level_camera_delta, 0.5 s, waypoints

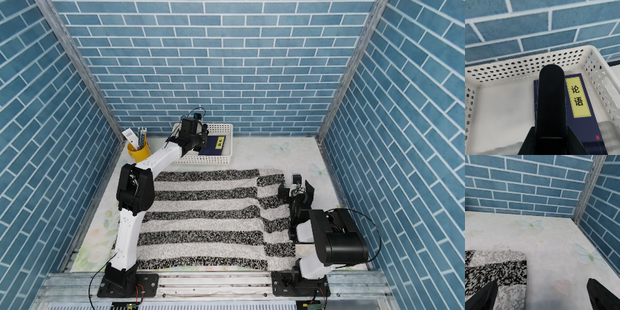R 270 763 489, 15 17 97, 98 -14 -12, 92. L -155 727 740, 18 57 80, 98 0 -22, 28. Camera 871, 0 76 65, 100 0 0

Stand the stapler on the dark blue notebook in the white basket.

R500500500 L532525543501501500481
